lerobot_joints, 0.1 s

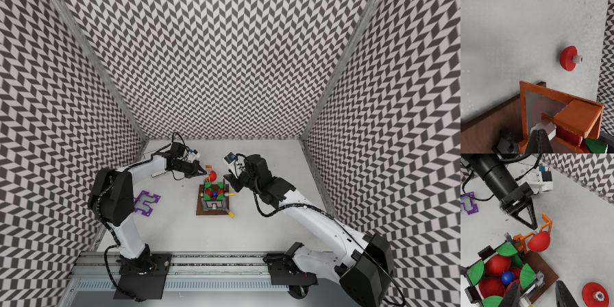R joints 37 73 58 -18 -11 -7, 297 -42 245, 54 65 -53, 76 -65 -1, 30. L joints -14 111 76 -32 43 -22, 389 88 108, 11 -75 -65, -7 -66 75, 0. Camera -45 -55 799, 63 1 -77, 0 -100 -1
{"right_j1.pos": 37.2, "right_j2.pos": 72.7, "right_j3.pos": 57.8, "right_j4.pos": -18.2, "right_j5.pos": -10.6, "right_j6.pos": -7.4, "right_grip.pos": 33, "left_j1.pos": -14.0, "left_j2.pos": 111.1, "left_j3.pos": 76.3, "left_j4.pos": -31.8, "left_j5.pos": 43.1, "left_j6.pos": -22.3, "left_grip.pos": 0}

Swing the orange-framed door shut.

{"right_j1.pos": 37.2, "right_j2.pos": 72.7, "right_j3.pos": 57.8, "right_j4.pos": -18.2, "right_j5.pos": -10.6, "right_j6.pos": -7.4, "right_grip.pos": 33, "left_j1.pos": -16.4, "left_j2.pos": 114.3, "left_j3.pos": 82.8, "left_j4.pos": -41.3, "left_j5.pos": 38.3, "left_j6.pos": -17.0, "left_grip.pos": 0}
